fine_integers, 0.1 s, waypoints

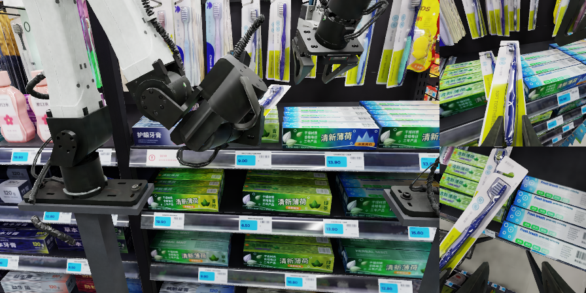R 194 -93 159, 51 22 -83, 33 -94 -5, 56. L 131 24 98, 92 -34 -20, -34 -94 -1, 20. Camera -427 1 281, 91 14 -40, 13 -99 -5
19436,-9320,15912,-28347,-4515,-8538,5568,13074,2378,9810,22467,-4072,18311,2031

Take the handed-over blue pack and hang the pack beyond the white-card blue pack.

19610,-6994,16149,-29908,-843,-7771,5596,13059,2685,9891,22393,-4141,18343,940
